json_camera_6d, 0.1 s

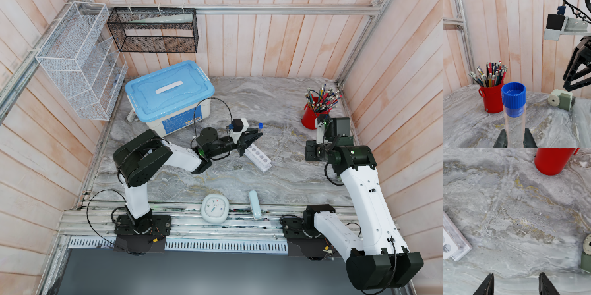R 316 5 802, 3 -8 100, 100 2 -3, 39. L 129 -51 817, 94 -33 6, 32 83 -47, 14. Camera 880, -1 -52 -86
{"right": {"position": [0.316, 0.005, 0.802], "rotation": [0.016, -0.997, -0.078, 0.999, 0.018, -0.029], "gripper": 0.039}, "left": {"position": [0.129, -0.051, 0.817], "rotation": [-0.107, -0.457, -0.883, 0.316, 0.826, -0.467], "gripper": 0.014}}

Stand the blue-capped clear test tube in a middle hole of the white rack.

{"right": {"position": [0.316, 0.005, 0.802], "rotation": [0.015, -0.997, -0.078, 0.999, 0.017, -0.029], "gripper": 0.039}, "left": {"position": [0.131, -0.050, 0.822], "rotation": [-0.102, -0.449, -0.888, 0.317, 0.831, -0.457], "gripper": 0.007}}
